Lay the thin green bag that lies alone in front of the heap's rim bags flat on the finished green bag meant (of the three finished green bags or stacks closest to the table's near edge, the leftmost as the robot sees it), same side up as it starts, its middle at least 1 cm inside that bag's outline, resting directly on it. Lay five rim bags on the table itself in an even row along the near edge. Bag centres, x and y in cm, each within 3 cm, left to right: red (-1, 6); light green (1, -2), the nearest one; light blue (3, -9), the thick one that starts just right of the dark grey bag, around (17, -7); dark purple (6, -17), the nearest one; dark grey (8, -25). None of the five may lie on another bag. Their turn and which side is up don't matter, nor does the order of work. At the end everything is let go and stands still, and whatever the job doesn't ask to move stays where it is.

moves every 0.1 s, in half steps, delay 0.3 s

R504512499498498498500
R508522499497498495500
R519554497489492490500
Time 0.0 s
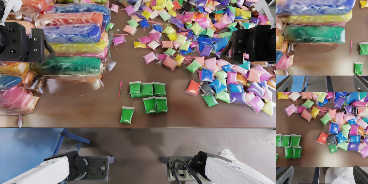C565 R565567308503588547600496501094 L433564304495587550600506501094

R529572497486488486500
R543598495479482482467
R556612495475478480467
R561624498471474481483
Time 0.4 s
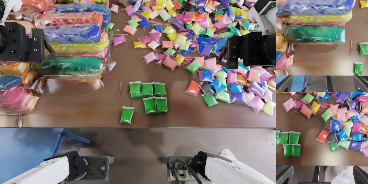C565 R565574307502591541600496503094 L433564304495587550600506501094

R563634500466470484500
R562638502465470488500
R561636500469468491500
R553628499475472492500
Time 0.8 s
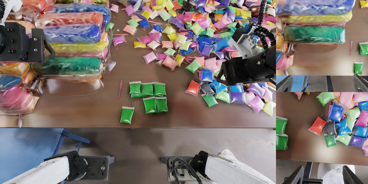C565 R571594304504597526599493513062 L433564304495587550600506501094

R545622499479474494500
R532602501484480497500
R524586502488486498500
R518560501492492499500
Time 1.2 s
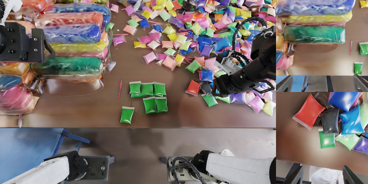C565 R578617302502600508596496527062 L433564304495587550600506501094

R512542498492494501500
R511524496494496501500
R508514491494498501500
R506508489494498499500
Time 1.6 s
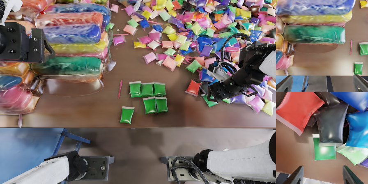C565 R580630303502600503594498533062 L433564304495587550600506501094

R502508488494500501500
R502508486492500501500
R502508486492500501500
R502506486492500501500
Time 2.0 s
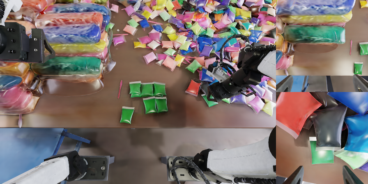C565 R581631304502600503594497534062 L433564304495587550600506501094

R500504488494500501500
R500500490
R498500489
R497500491
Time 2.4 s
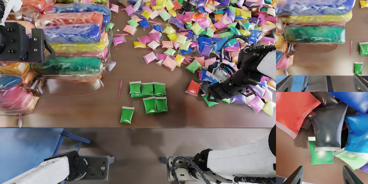C565 R582632304502600502594498534062 L433564304495587550600506501094

R495500491
R495500493
R497500495
hold
hold
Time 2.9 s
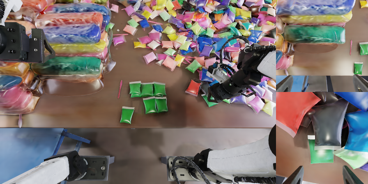C565 R582632303502600501594498534062 L433564304495587550600506501094

hold
hold
hold
R501504494
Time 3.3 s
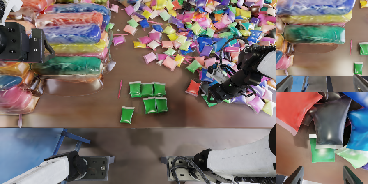C565 R582632302502600499594499534062 L433564304495587550600506501094

R502508488
R503518484
R502524486
R504528499507500497500
R508530513509500495500
R511528520511500494500
R513528522511500494500
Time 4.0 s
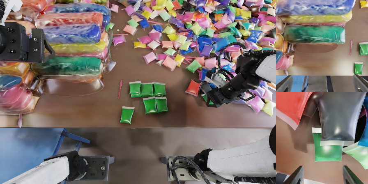C565 R581635297499600495594502533062 L433564304495587550600506501094

R511524520511500494500
R511518520511500496500
R511510520511500496500
R509506518509500495500
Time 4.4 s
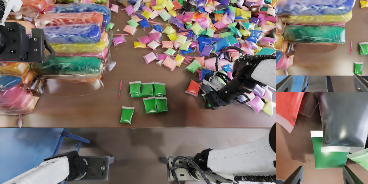C565 R580639297500600495594502533062 L433564304495587550600506501094

R509506518509498495500
R508506515509498497500
R508506515509500497500
R506504511507500497500
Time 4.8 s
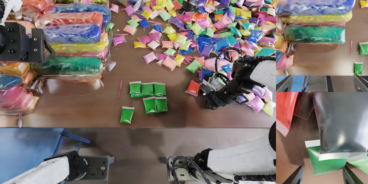C565 R581640298500600496594501533062 L433564304495587550600506501094

R505502509
R503502507
R501502504502500500495
R501500504502500500495
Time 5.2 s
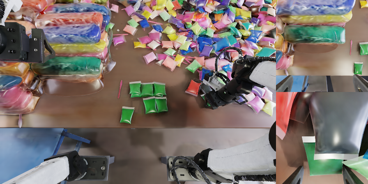C565 R582641299501600498594499534062 L433564304495587550600506501094

R500502502502500500473
R498502500500500500476
R498500498498500500487
R496500497498500502489
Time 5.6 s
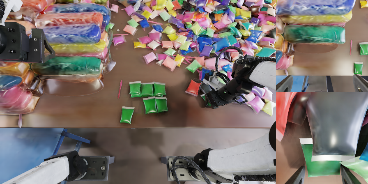C565 R582641300502600500594498534052 L433564304495587550600506501094

R496500497498500502489
R496500497498500502489
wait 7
R500498486
R504496474
R505490458493500503490
R507482442489500506490
R500460439489500506490
R489436445491500505490
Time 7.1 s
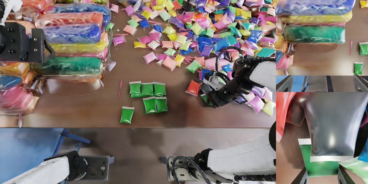C565 R583641300502600500594498534045 L433564304495587550600506501094

R470422461500498500490
R461414477507498495490
R424424494509500493490
R386438504505502495490
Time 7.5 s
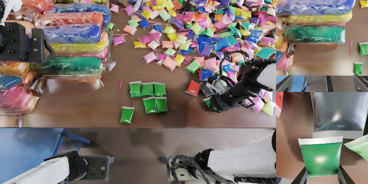C565 R583638292499600494595503533045 L433564304495587550600506501094

R353450504505508497490
R340456498505516497490
R342466486506530499490
R347472479508540499490
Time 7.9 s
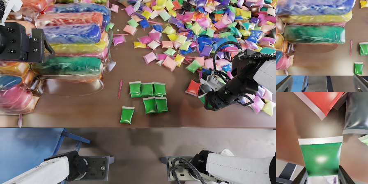C565 R570629293501600497592500538045 L433564304495587550600506501094

R361482473506552501490
R367488472506560501490
R379490472506564501490
R384492477504566501490
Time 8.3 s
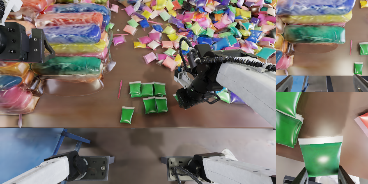C565 R543625293502600498593498536045 L433564304495587550600506501094

R403492488504562501490
R415488500506556503490
R438482508509546506490
R454482511509534506490
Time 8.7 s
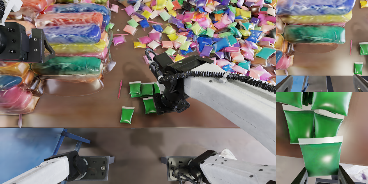C565 R523626287505600496599496517045 L433564304495587550600506501094

R470482511509524506490
R477482515509516506490
R481482515509510508490
R483482515509506508490
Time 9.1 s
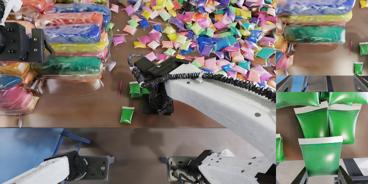C565 R515627285506600495600494498045 L433564304495587550600506501094

R483482515509504508490
R483482515509502508490
R486482514509502508490
R489488508507500505490
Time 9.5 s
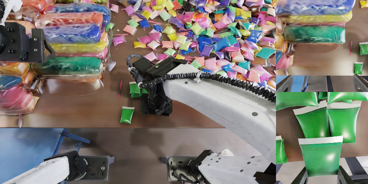C565 R515627285506600495600494494045 L433564304495587550600506501094

R493490505505500505490
R495492505505500505490
R495492507505500505490
R495492505506500503490
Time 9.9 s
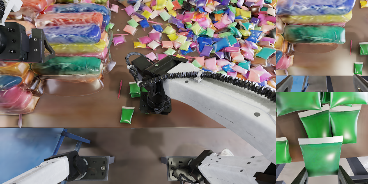C565 R514626286505600496600495493045 L433564304495587550600506501094

R497494504
hold
hold
hold
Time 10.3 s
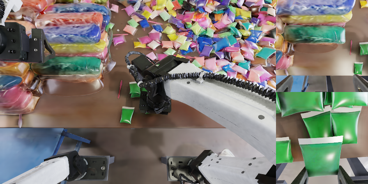C565 R513625287503600498600497493045 L433564304495587550600506501094

hold
R488502498
R478502496
R447506491
R421512485
R402522482496504497490
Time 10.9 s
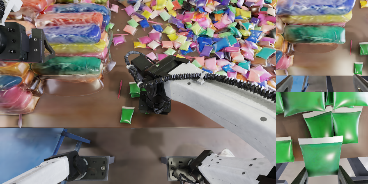C565 R512625287503600499600497493045 L433564304495587550600506501094

R396530479496510499490
R420544483496514497490
R439554488496514497490
R470558495495512493490
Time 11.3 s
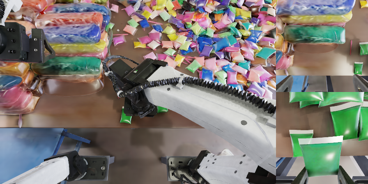C565 R498624284500600501600500497045 L433564304495587550600506501094

R488554500493510491490
R498542502495506493490
R502538500495504493490
R504534499495502493490
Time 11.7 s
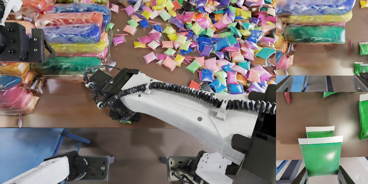C565 R488629282500600501600500492045 L433564304495587550600506501094

R507536495495502493490
R509536493493502491490
R511536494493500491490
R514536490493500491490
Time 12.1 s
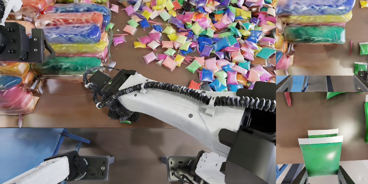C565 R487630283499600501600501490045 L433564304495587550600506501094

R514536490493500491490
R516536488492500489517
R518536489492500489517
R518532489492500489513
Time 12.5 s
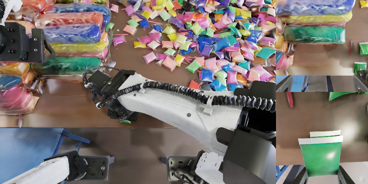C565 R486631283498600502599502490045 L433564304495587550600506501094

R516522490495500493500
R509510493
R505504497
hold
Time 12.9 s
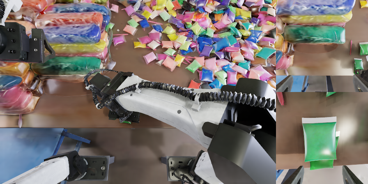C565 R487634282502600500599498490061 L433564304495587550600506501094

hold
hold
R500492510498500498500
R501486520497500495500
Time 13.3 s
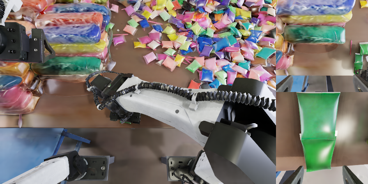C565 R488635282503600499599497490061 L433564304495587550600506501094

R502480551498500498500
R502472575500502500500
R510478587
R513488581
R513494557497494495500
R512494536497494495500
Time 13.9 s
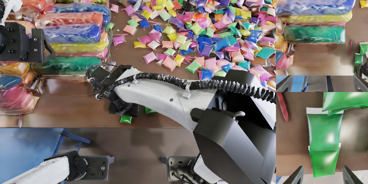C565 R487634290502600500599498487061 L433564304495587550600506501094

R511490518497494495500
R509488510497494495500
R509488506497496495500
R510490504
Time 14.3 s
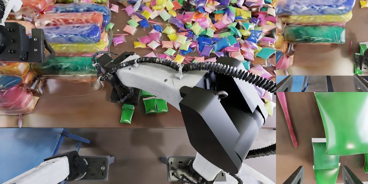C565 R487635299501600500599499487061 L433564304495587550600506501094

R510488504
R509490506
R509490506
R508494501
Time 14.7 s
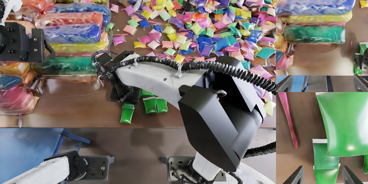C565 R487634299502600500599498488061 L433564304495587550600506501094

R506498499
hold
hold
hold
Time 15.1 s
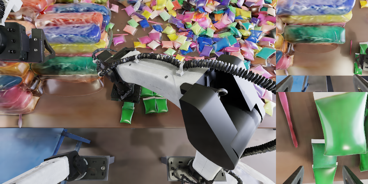C565 R488633300503600499599497489061 L433564304495587550600506501094

hold
R500510502
R502520502
R504532503
R503542505502502502500
R501546504
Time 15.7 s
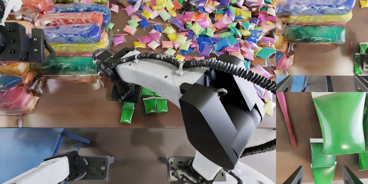C565 R488633300504600498599496489061 L433564304495587550600506501094

R499546504
R495536503
R495528503
R495520503
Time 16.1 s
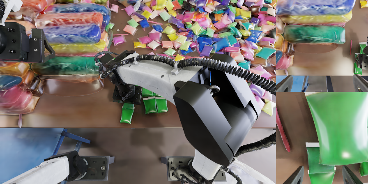C565 R489637300505600497599495488061 L433564304495587550600506501094

R498518502
R500518502
R500518500
R500518500
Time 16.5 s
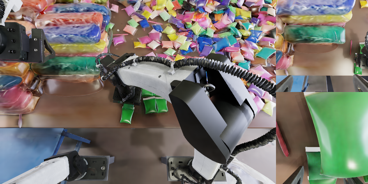C565 R489639300504600498599496488061 L433564304495587550600506501094

R500512500
R497506504502502502495
R497504504502502502495
R500502502500500500491
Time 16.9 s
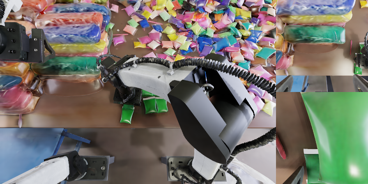C565 R489641300504600498599496488061 L433564304495587550600506501094

R500500498500500500494
R500500498498500500490
R500500498500500500490
R500500498500500500490
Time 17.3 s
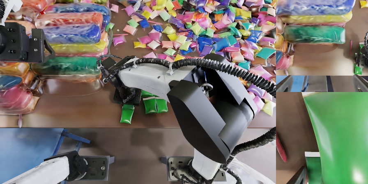C565 R489641300503600499599497488053 L433564304495587550600506501094

R500500498500500500490
R500500498500500500495
R500500498498500500495
R499494492498500498495
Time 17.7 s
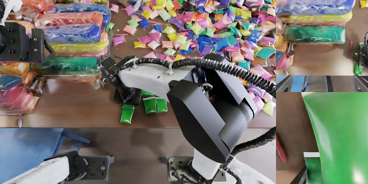C565 R489641300503600499599497488047 L433564304495587550600506501094

R498488486496500497505
R498476475
R498464465
R496454449498500498500
R495444434500498500500
R496442426500496500500
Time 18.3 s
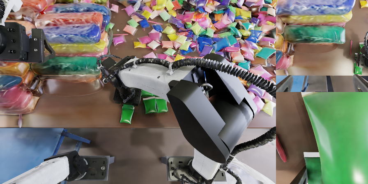C565 R489641300503600499599497488047 L433564304495587550600506501094

R498448427500496500500
R500460441
R504470450498498500500
R507472469
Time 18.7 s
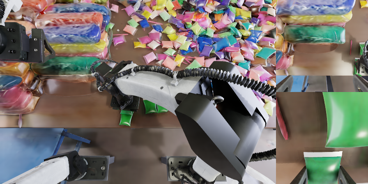C565 R487638292503600499600497491047 L433564304495587550600506501094

R508472479
R503470484
R503472484
R503470484
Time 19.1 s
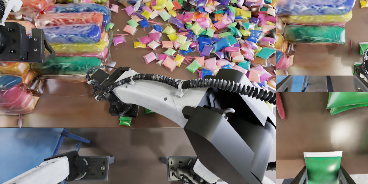C565 R487637287504600498600496493047 L433564304495587550600506501094

R502474486
R504486488
R503496492
hold
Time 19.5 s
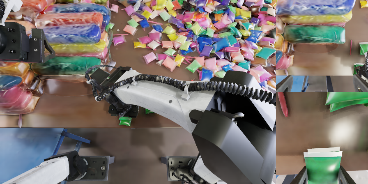C565 R487634286503600499600497492047 L433564304495587550600506501094

hold
hold
R496502501
hold
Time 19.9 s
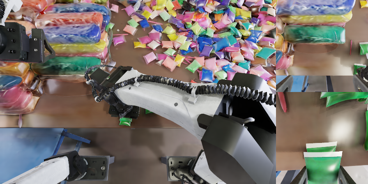C565 R487633285503600499600497492047 L433564304495587550600506501094

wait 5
R496504497
R495508493502500500500
R493510491
R495512491
R496514497
R498516502
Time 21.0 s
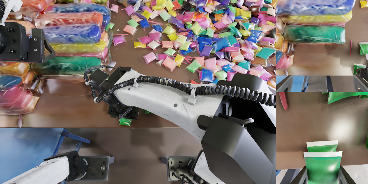C565 R487633284503600498600497493047 L433564304495587550600506501094

R495516505
R493516507
R492514509
R493514507
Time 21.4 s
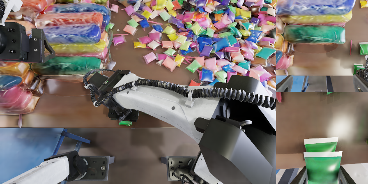C565 R487634282504600497600495493047 L433564304495587550600506501094

R495514507
R495514507
R495514507502502502514
R495512507502502502512
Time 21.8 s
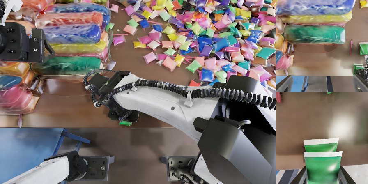C565 R487635282504600498600496492047 L433564304495587550600506501094

R495512505502502500507
R497510506
R497510506
R497510504
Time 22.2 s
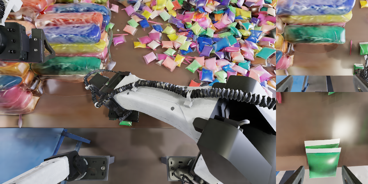C565 R487635283503600498600497492059 L433564304495587550600506501094

R500510502
R502508500
R502506500
hold
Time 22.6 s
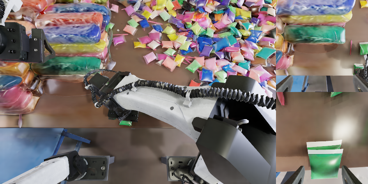C565 R486636283502600499600498492059 L433564304495587550600506501094

hold
hold
hold
R502486500497498495500
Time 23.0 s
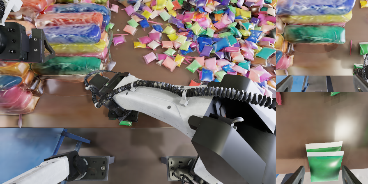C565 R486637283503600498600497491059 L433564304495587550600506501094

R502472500493498491500
R506440503497498493500
R510410504500498498500
R554414515500496500500
R594420530502494502500
R640434551502494502500
R671456556500492498500
